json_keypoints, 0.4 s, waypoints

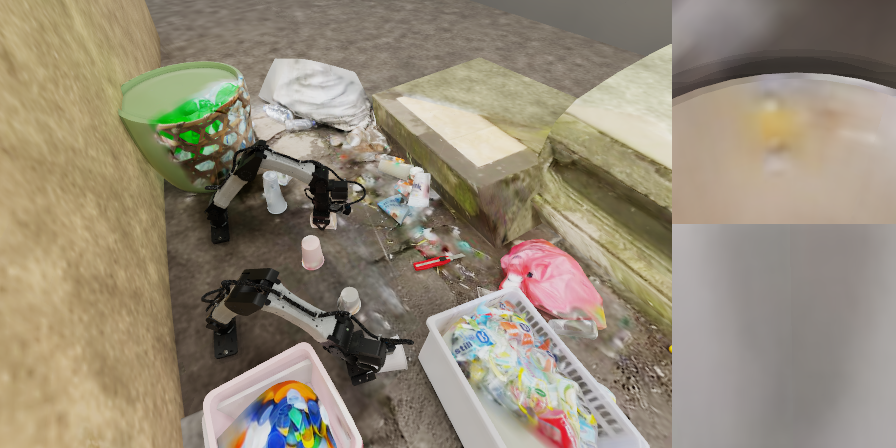R 404 -461 31, 32 -2 -95, -5 -100 1, 94. L 420 115 34, 0 2 -100, -32 -95 -2, 78. Camera 251 -718 1034, 17 62 -77, 96 -27 0
{"right": {"points": [365.7, -458.9, 144.8, 406.9, -404.6, 30.8, 401.4, -518.1, 31.4]}, "left": {"points": [419.5, 112.8, 153.7, 404.0, 68.8, 32.7, 435.3, 161.8, 34.7]}}

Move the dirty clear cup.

{"right": {"points": [365.3, -458.1, 144.6, 406.9, -404.4, 30.4, 401.5, -518.0, 31.7]}, "left": {"points": [416.6, 105.8, 141.7, 390.8, 61.5, 23.0, 424.3, 151.7, 21.1]}}
